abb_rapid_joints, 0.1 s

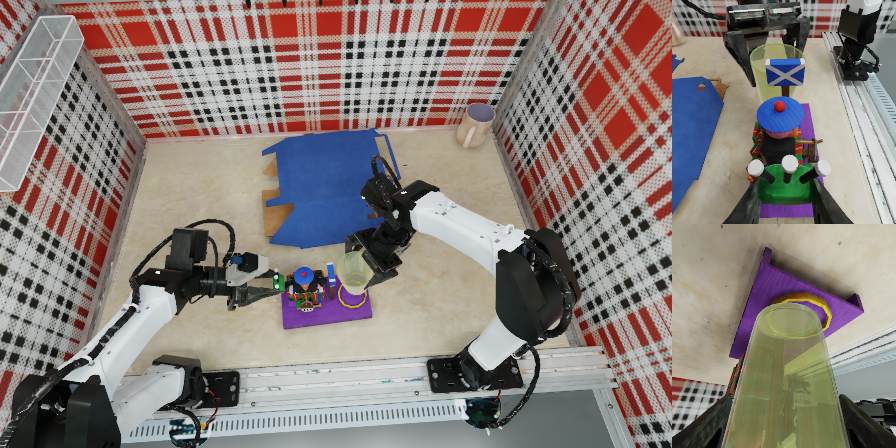R joints 32 95 70 -60 -32 92, 211 -65 126, -23 49 -84, -86 -51 -6, 76. L joints -11 62 31 -28 63 57, 182 118 157, 6 -92 -40, -100 -6 -2, 37. Camera -111 3 874, 51 -3 -86, -6 -100 0
T_ROB_R: MoveAbsJ [32.3,95.1,69.5,-59.9,-32.5,92.3], vmax, fine, tool0;
T_ROB_R: g_MoveTo 76.1;
T_ROB_L: MoveAbsJ [-10.7,62.3,30.9,-27.9,62.8,57.1], vmax, fine, tool0;
T_ROB_L: g_MoveTo 37.0;

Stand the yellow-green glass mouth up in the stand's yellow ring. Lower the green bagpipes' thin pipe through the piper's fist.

T_ROB_R: MoveAbsJ [32.9,95.9,68.3,-57.4,-36.2,93.9], vmax, fine, tool0;
T_ROB_R: g_MoveTo 65.6;
T_ROB_L: MoveAbsJ [-10.8,62.7,28.9,-26.1,62.9,56.7], vmax, fine, tool0;
T_ROB_L: g_MoveTo 26.4;
